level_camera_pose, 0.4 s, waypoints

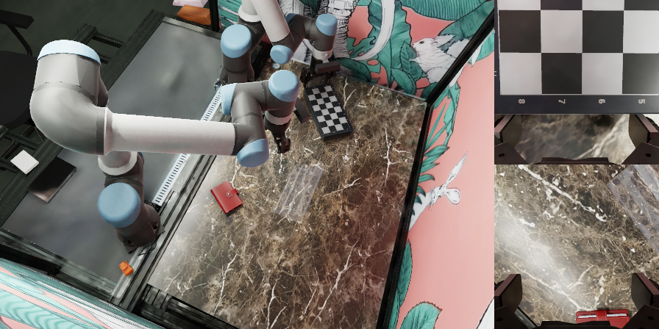R 87 923 571, -3 100 7, 44 7 -89, 85. L 297 1111 958, 3 99 -15, -97 -1 -25, 85. Camera 1135, 0 89 46, 100 0 0
R522731393497600507544507411085 L574778489503599485403499475085

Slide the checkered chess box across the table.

R530734394497600508554508416085 L576778484503599484403499476085
